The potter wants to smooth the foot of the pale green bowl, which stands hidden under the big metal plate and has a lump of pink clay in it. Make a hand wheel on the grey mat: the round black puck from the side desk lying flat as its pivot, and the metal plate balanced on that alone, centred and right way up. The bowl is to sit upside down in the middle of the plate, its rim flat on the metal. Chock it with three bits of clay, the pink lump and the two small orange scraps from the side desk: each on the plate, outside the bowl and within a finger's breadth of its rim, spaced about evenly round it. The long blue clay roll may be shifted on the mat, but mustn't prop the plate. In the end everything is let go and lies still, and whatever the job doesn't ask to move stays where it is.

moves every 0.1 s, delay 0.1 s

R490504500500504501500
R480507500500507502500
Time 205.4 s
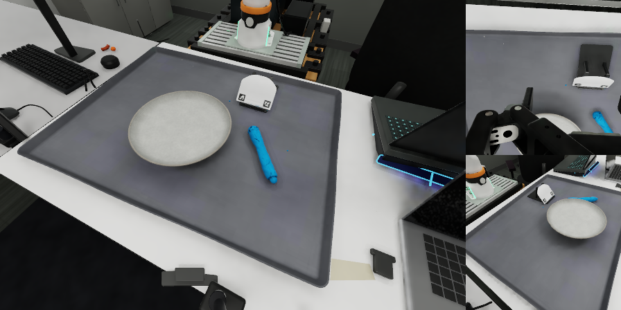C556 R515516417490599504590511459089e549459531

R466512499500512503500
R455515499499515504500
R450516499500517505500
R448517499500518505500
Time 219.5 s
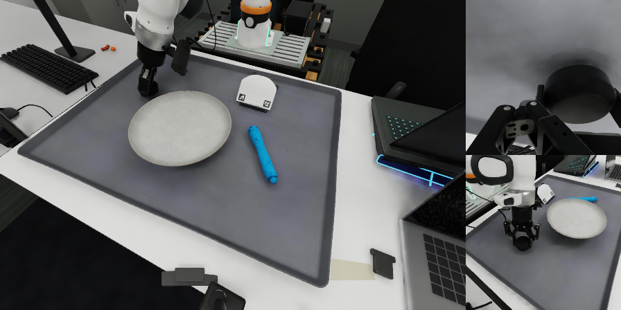C556 R429602388457590501499501400068e493459455

R498502498
hold
R500500500500500500521
R500499501500500500521
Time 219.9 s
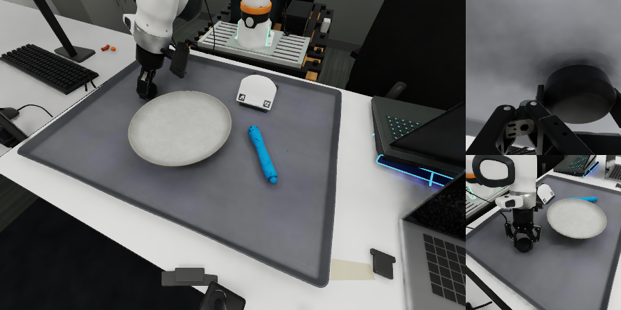C556 R428603387457590501499500400068e492460454

R501499501500500500521
R501499501500500500514
R501499501500500500505
R501499502
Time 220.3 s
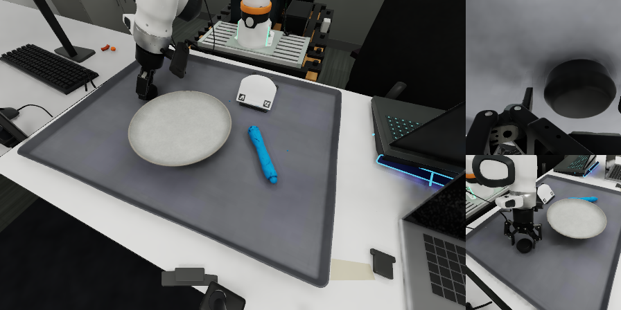C556 R428603387457590501499500400089e493460454

R501499502
R501499502
R501499502
R501499502
R501499502
R501499502
R501499501
R501499501
R501499501
R506490501
R510480501
R517469499501498500460
R524462496503497500460
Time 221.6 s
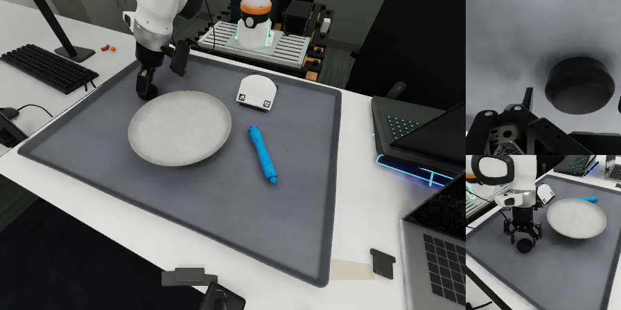C556 R428601387456590500499500400088e494459455

R530461493508493502460
R532462491513489503462
R535465489517487504472
R536468487518486504482
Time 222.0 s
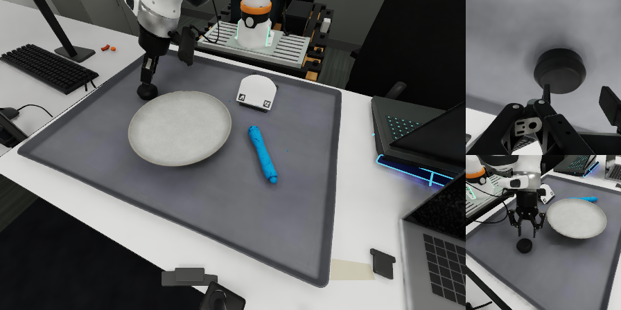C556 R436590383453589500506504400052e502454459

R536471486518486504492
R535472485518486504500
R534474483518486503500
R534475481519485503500
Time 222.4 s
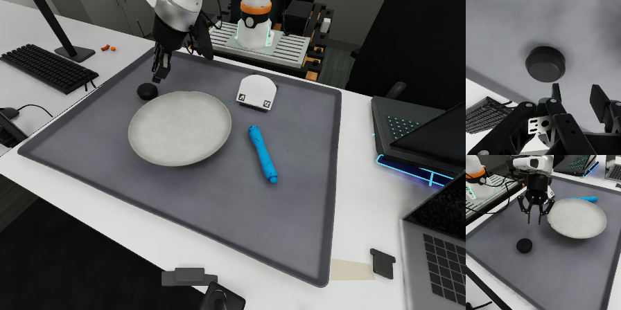C556 R447581377447585506520519404038e509451460

R535477479519485503500
R537479478519486503500
R538482477519486503500
R539485475519486503500
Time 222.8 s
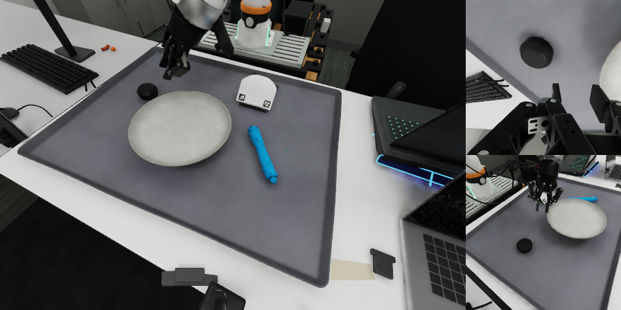C556 R458573370440579510533536413038e514451459

R540490474519486502500
R540494473520486502500
R540499471521486502500
R540502470521486502500
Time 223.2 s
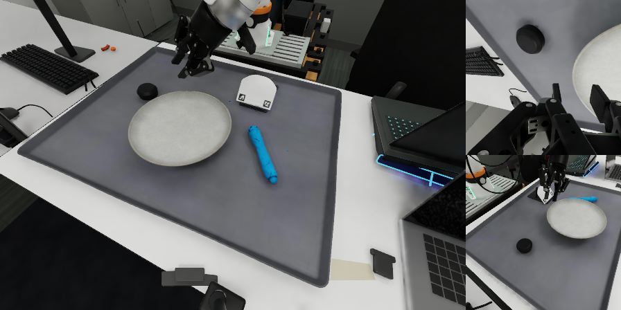C556 R469569364434574511542548423038e517452456

R540505468521485503500
R539507467521485503500
R537510467521485504500
R537513466521485504500
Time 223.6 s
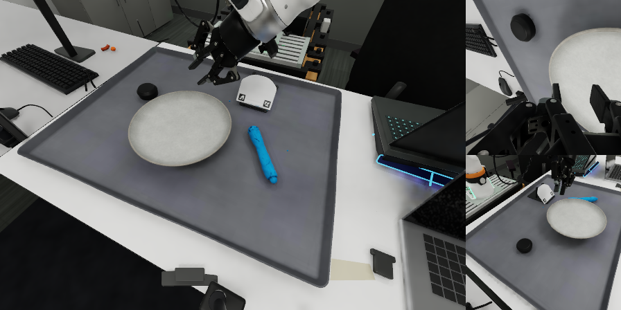C556 R481568356429569512550562439038e519455448

R536517466521485504500
R536519466521485504500
R535523467522485505500
R533524468521486505500
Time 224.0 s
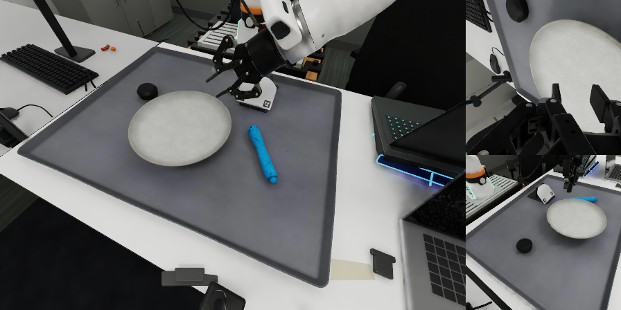C556 R492571348423563510554573458038e521461439

R525520476517490503500
R521520479516492502500
R517518481515492502500
R515517482514493502500
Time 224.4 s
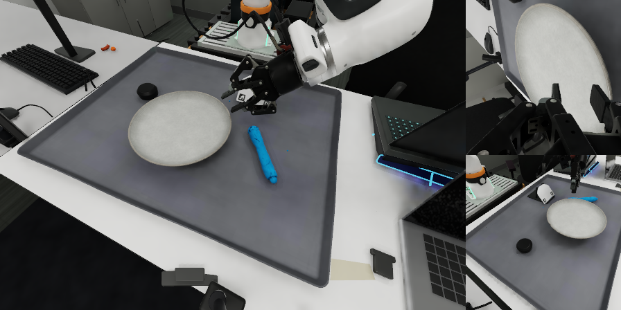C556 R500576341419558507555580474038e524469430

R514516485513494502500
R513515488512495502500
R511513490511496502500
R509511492510497502500
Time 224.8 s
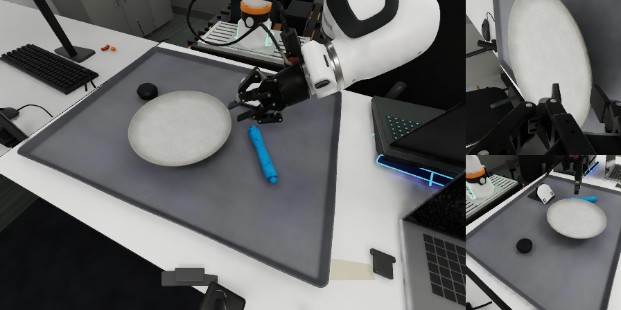C556 R503580337417556505555582484038e525473426

R508510493510497502500
R508510493510497502500
R508510493510498502500
R507509494509498502500
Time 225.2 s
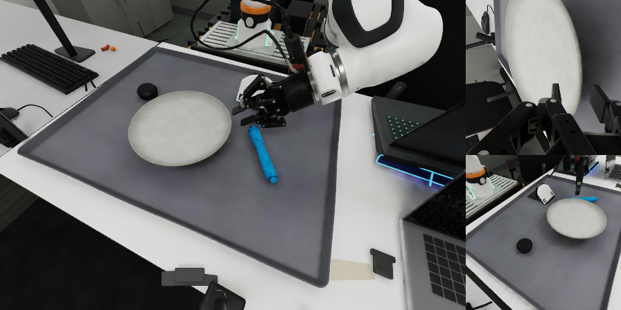C556 R506582335416555504554583489038e526476424

R505508496508499501500
R503506498507500501500
R501505499507500501500
R501504500507500501500
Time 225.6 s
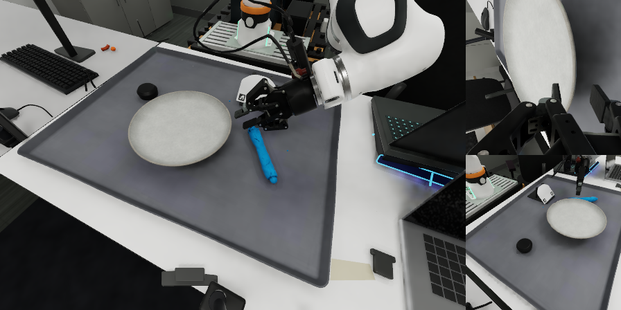C556 R507583334416554504554584491038e527478423

R501504500506501501500
R502504500505501500500
R502504500504501500500
R502503501
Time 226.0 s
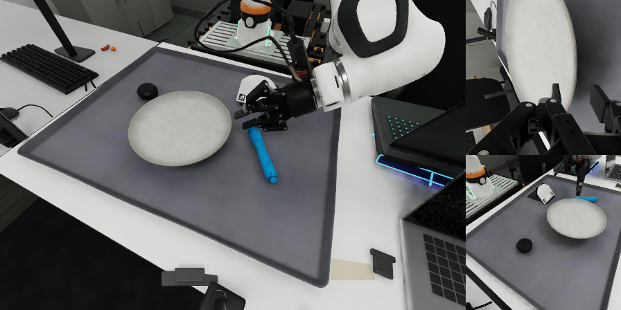C556 R507583333415553506552585495038e527479422

R501502502
R501500502
R501499503
R501499503
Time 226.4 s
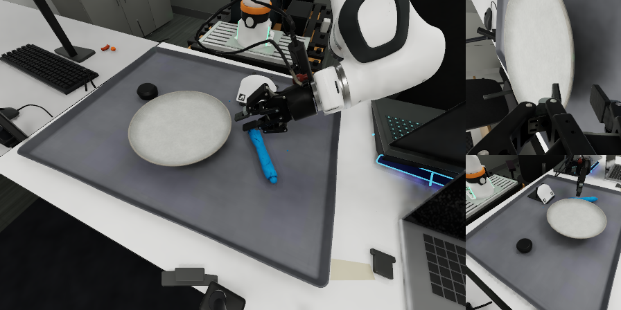C556 R507584333415552507552585497038e528481420

R501499502
R500499502
R500498501
R500498501
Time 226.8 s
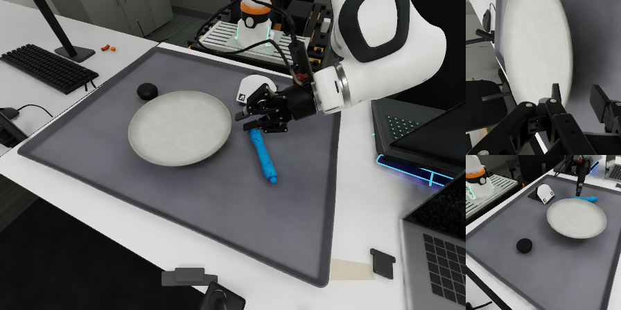C556 R507584333415553508553585496038e528481420

R500498501
R500498501
R494501501
R488505502
R483509502
R481512502
R486512501
R487514500499498498500
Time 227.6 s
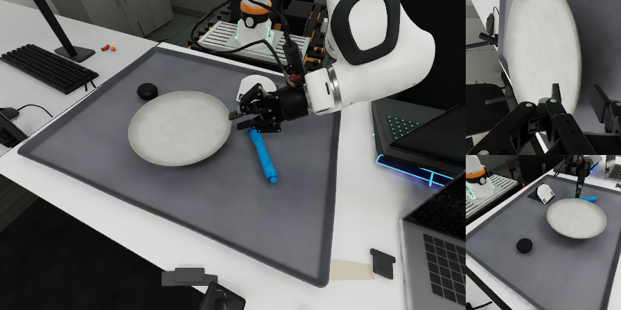C556 R503585334415551510551586496038e527481420

R488514499498497498500
R488515498498497497500
R490513498498497498500
R490512497498497498500
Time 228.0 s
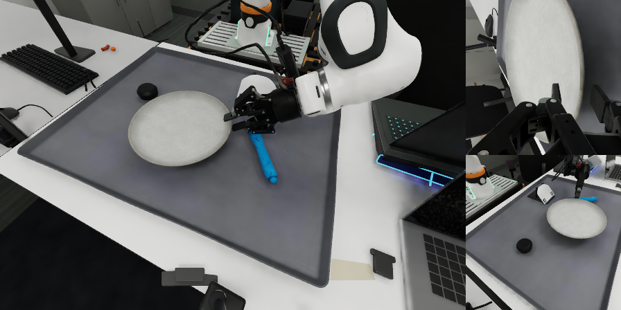C556 R500587335415552510552586496038e526481420

R490511497498497498500
R490512496498497499500
R489512496498497499500
R490512496498496499500
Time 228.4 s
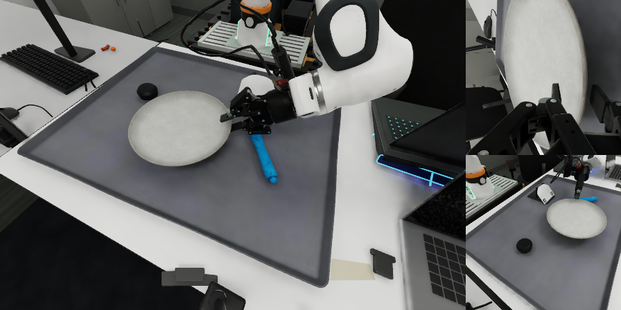C556 R498588336415552511552585496038e525481420

R493512495498496499500
R495510495498496499500
R496509495497496499500
R497509494497496499500
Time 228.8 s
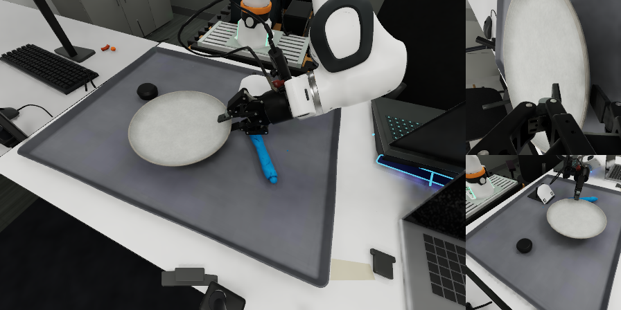C556 R496588336415552511552586496038e525481420

R497509494497496499500
R497508497498498499500
R498506499498499499462
R501503499498500499462
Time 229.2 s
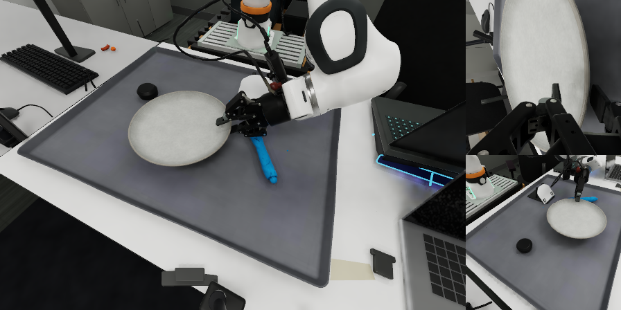C556 R495590335415552508552585497037e524481420

R502501499499500499465
R502500500499500500475
R501500500500500500485
R500500500500501500491
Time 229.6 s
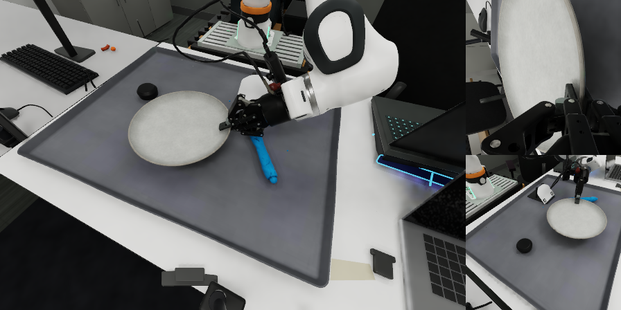C556 R495591335415553507553585496010e523481420

R501500500500501500491
R500500500500501500491
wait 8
R500491501
R500483501
R496475507501499500491
R492469513501498499491
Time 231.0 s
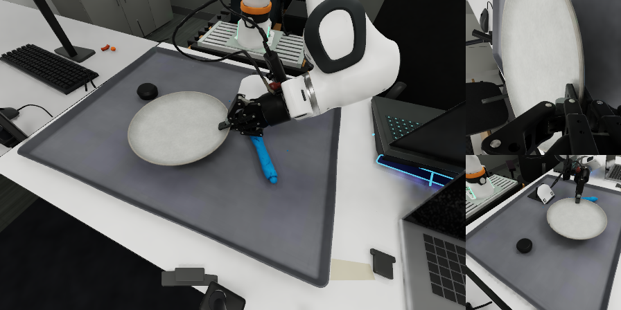C556 R495589334415553507552585495009e523480421

R485466524502495499492
R479465532503493499492
R473467539503492500492
R470467543503491500493
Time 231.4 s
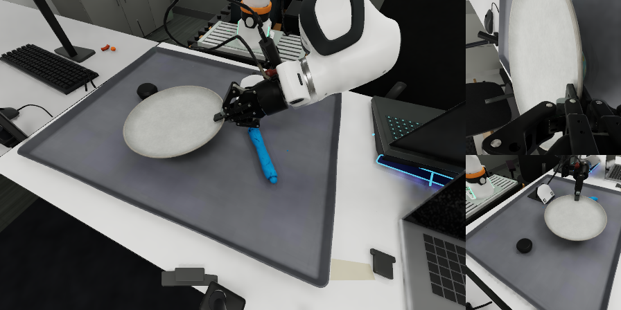C556 R491583337416554505553584494008e521474426

R469470545502490501493
R468472546502488502493
R467476546502488502493
R467479548502488502493
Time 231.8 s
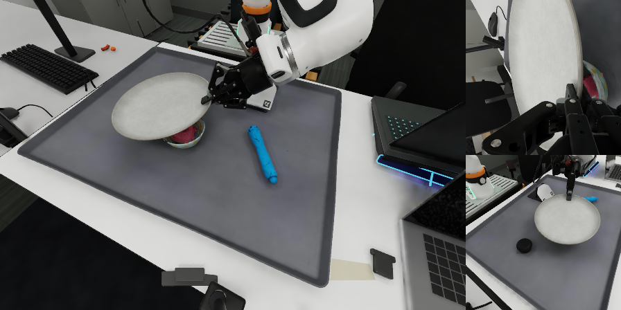C556 R483579347416555502555584497008e519464436

R468483548502489502493
R469485548501489502493
R471488549501490502493
R472490549500490502493
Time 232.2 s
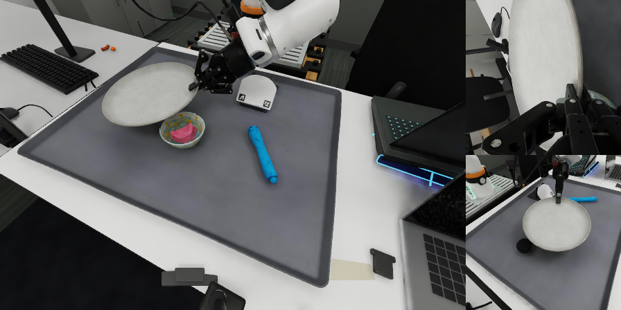C556 R474578359416555496555584503008e518457446

R474492549499491502493
R475494549499491502493
R477496550499491502493
R480497548499492501493
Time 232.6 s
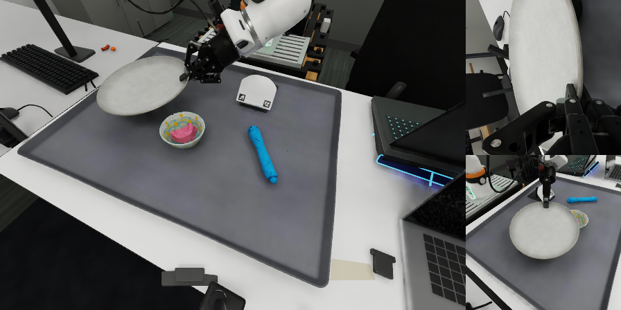C556 R466579371416554491554584507008e518452454

R486495537499494501493
R489494533499494501493
R491494528498494501493
R492495527498494501493
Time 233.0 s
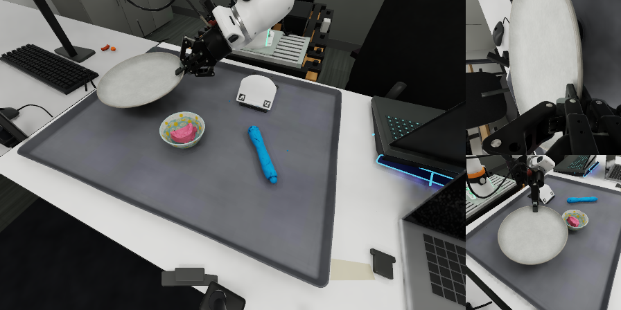C556 R461582381417554488553584509008e518450459

R492495525499495501493
R493494523499496501493
R494493519499496501493
R495493517499496500493
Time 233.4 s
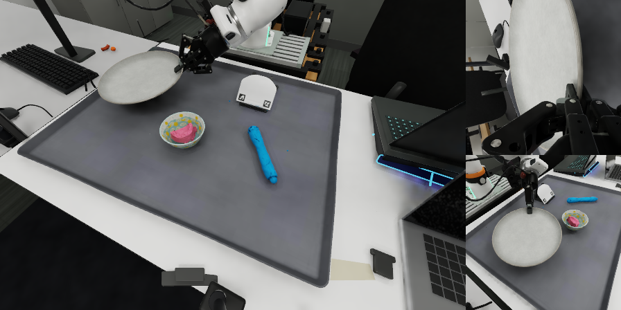C556 R459583387417553486552585510008e518449461

R496493516499496500493
R496493515499496500493
R495493515499496500493
R496492514499497500493
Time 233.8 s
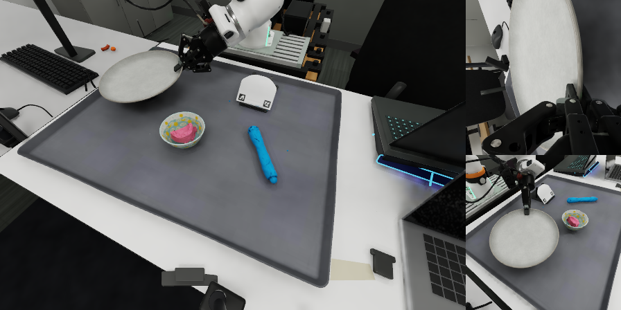C556 R458584389417554484553584511008e518449462

R497492511499497501493
R498491509499497501493
R499491507499497501493
R499490507
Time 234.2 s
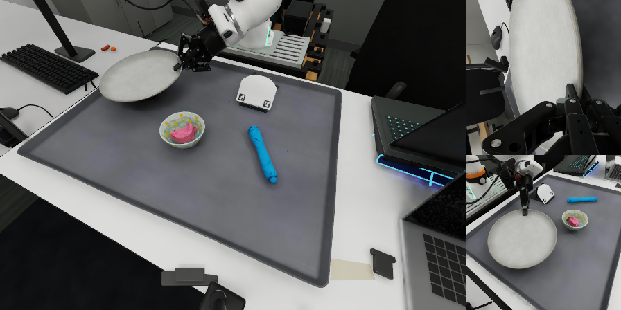C556 R458585391417554484553584512008e518448463

R498490506
R499491506
R499493505
R500496503
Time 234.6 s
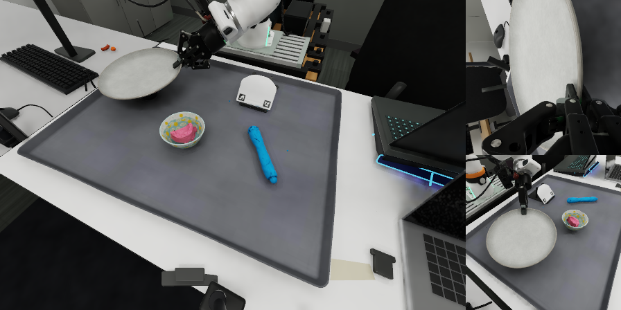C556 R457583392417553482552585512008e519448465

hold
hold
R500502498
R500502498
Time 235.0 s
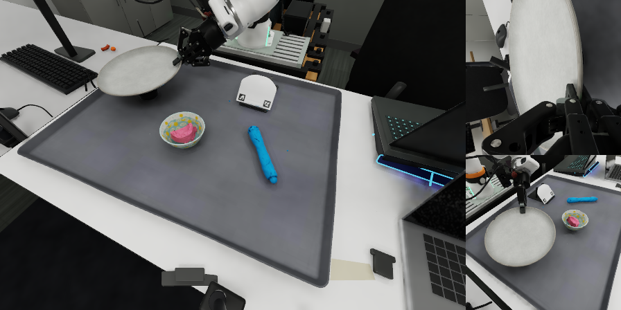C556 R458582393417553481551585512008e520447467

R499502498
R499502498
R499502498
R499502498
R499502498
R499502498
R499511498
R498520499
R498519499
R497521500
R496519499
